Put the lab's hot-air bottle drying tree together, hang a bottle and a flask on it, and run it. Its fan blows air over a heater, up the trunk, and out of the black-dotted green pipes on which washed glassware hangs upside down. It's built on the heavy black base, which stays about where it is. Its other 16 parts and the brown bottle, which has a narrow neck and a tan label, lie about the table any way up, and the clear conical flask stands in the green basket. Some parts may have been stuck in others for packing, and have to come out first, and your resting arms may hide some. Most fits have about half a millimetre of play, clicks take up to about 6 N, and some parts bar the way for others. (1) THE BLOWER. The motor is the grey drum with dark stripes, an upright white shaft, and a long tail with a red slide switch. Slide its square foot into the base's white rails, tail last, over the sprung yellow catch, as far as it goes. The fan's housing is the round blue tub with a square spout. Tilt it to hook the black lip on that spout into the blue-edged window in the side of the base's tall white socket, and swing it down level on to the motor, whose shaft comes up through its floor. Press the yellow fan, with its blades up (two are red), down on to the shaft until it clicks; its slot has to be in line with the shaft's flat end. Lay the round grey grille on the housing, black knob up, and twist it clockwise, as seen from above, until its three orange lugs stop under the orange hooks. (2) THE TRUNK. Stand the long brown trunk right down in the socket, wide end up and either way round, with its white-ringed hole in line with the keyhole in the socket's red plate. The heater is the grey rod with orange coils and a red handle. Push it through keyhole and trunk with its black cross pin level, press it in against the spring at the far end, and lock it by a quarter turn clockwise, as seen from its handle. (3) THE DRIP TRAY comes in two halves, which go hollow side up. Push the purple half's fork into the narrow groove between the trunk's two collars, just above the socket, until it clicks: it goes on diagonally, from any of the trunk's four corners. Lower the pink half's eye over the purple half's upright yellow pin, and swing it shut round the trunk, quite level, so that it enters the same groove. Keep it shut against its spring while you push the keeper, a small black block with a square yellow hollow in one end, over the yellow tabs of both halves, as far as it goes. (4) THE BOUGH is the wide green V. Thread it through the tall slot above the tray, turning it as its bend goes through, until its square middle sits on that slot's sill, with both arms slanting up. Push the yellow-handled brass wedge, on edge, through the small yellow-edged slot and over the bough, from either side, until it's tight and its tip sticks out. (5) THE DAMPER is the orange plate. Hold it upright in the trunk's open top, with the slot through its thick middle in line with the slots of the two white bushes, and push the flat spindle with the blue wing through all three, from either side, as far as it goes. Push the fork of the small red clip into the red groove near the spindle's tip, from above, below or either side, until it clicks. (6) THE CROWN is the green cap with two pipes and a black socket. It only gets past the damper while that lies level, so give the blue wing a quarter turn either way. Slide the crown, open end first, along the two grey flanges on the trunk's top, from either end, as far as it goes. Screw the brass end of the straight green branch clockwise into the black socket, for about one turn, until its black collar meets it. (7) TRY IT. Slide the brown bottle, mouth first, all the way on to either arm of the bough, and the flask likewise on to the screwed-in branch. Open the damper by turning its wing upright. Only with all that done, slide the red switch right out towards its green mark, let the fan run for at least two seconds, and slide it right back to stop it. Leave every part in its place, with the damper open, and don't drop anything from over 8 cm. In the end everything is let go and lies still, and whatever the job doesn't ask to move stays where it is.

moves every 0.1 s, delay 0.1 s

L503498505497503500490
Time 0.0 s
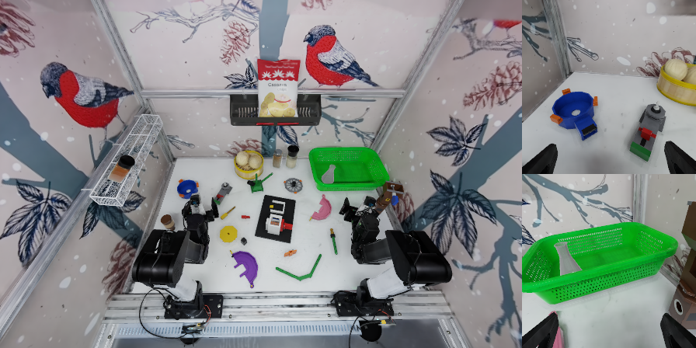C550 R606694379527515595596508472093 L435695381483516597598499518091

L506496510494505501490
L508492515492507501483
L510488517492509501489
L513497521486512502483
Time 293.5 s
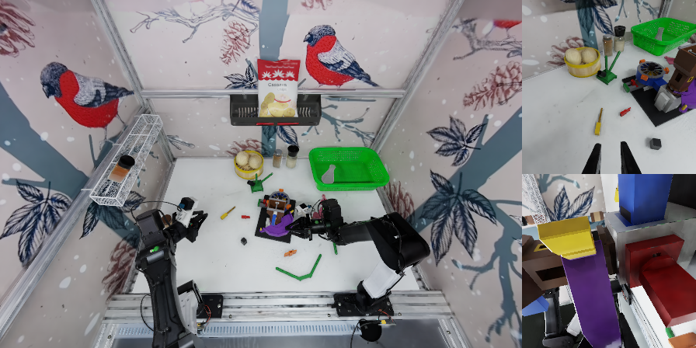C550 R525699349402519497519597486016 L449669350553537576582500442016

R496500505
R496500506
R496500506
R497500504
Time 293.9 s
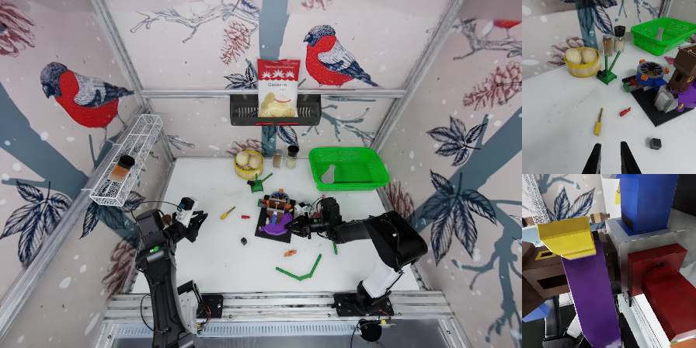C550 R524699351402519497519597486016 L449669350553537576582500442016

R499500502
R499500502
R499500502
R499500502
R499500502
R499500502
R499500502
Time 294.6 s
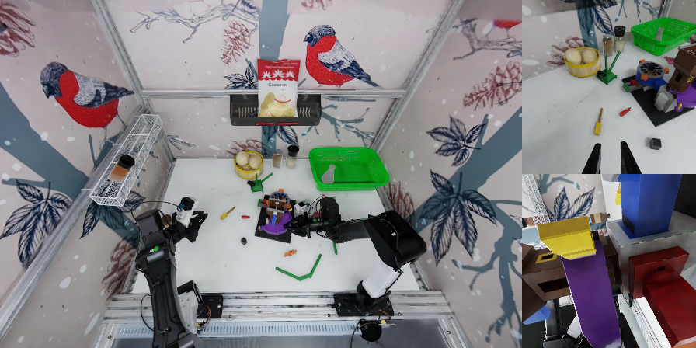C550 R524699351402519496519597486016 L449669350553537576582500442016

R499500502
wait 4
R499500501
R499499500
R499499500500500500514
R499500500500500500512
R500500500500500500511
R504506499497501499500
R504506498497501499500
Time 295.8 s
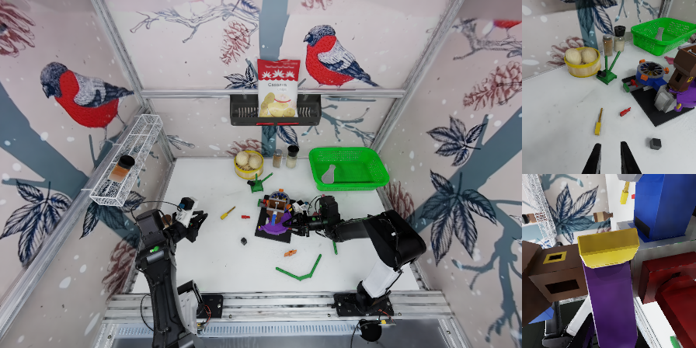C550 R523697351402518496518598489027 L449669350553537576582500442016

R504506498497501499500
R511504499497501499500
R517503499497501499500
R522502498497501499500
R521501496
R518500493
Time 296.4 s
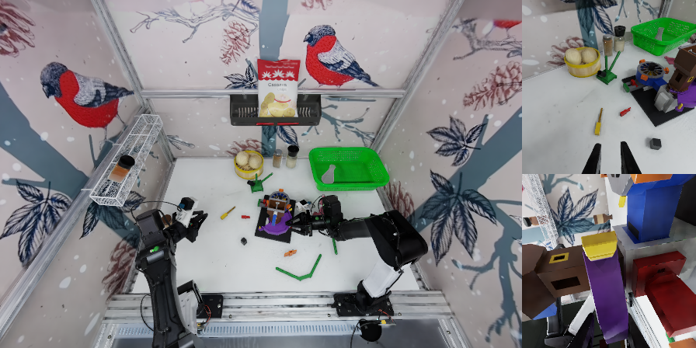C550 R528697353402517497517598488027 L449669350553537576582500442016

R515501492498499498500
R513501493497499498500
R512500494497499498500
R511499495
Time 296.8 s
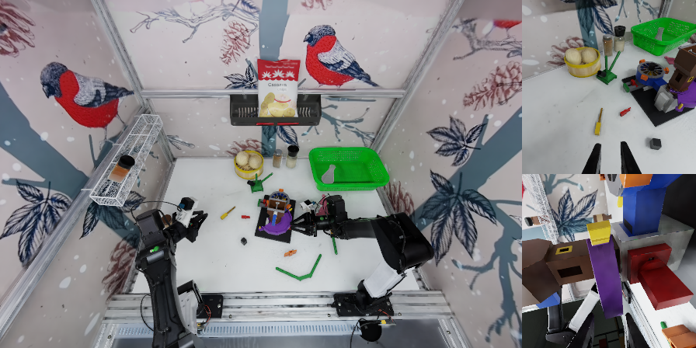C550 R532697352402518497518598488027 L449669350553537576582500442016

R512499496
R510499495
R507499495
R504499494
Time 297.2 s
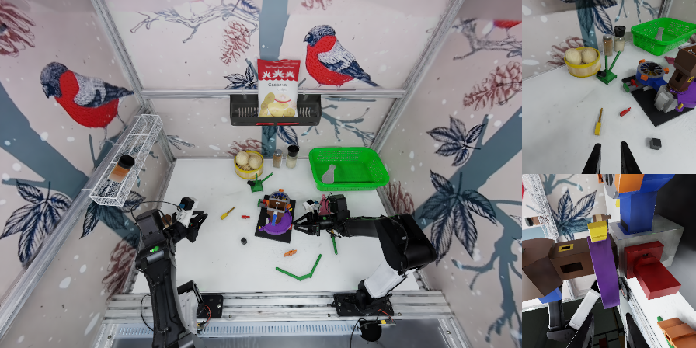C550 R534698352402519496519597487027 L449669350553537576582500442016

R502498495
R502498496
R502498497
R502499498
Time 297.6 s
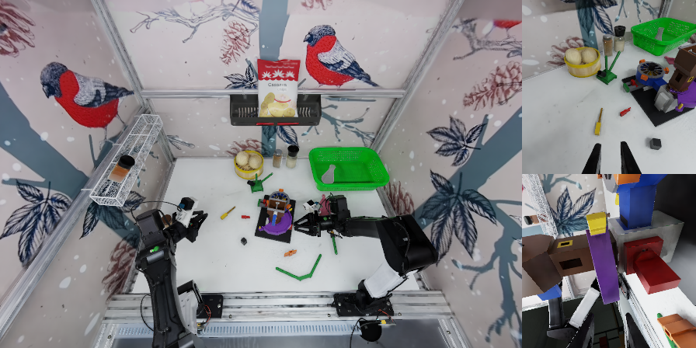C550 R534697351402519496519597487027 L449669350553537576582500442016

R501500499
hold
hold
hold
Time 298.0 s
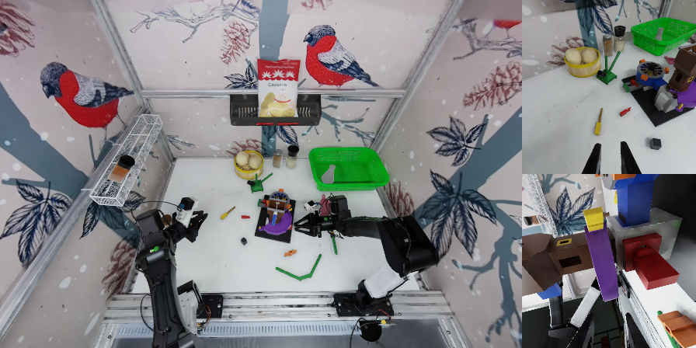C550 R535697351402519496519597486027 L449669350553537576582500442016

hold
R504498503501503496500
R508497506500506491500
R511497509500509486500
R514501510499511482500
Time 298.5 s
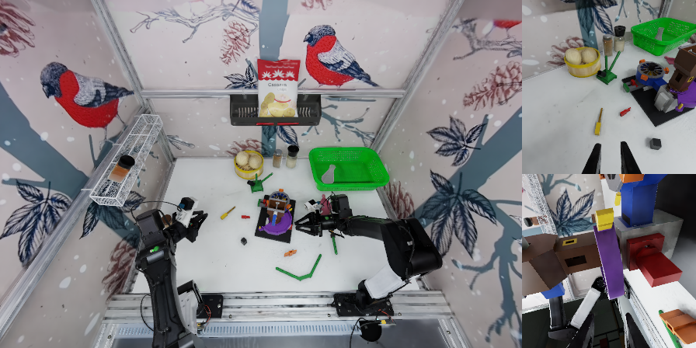C550 R536693353403524500524596488027 L449669350553537576582500442016

R516507509497513479500
R518511508495514477500
R520511509495515476500
R522510510495516474500
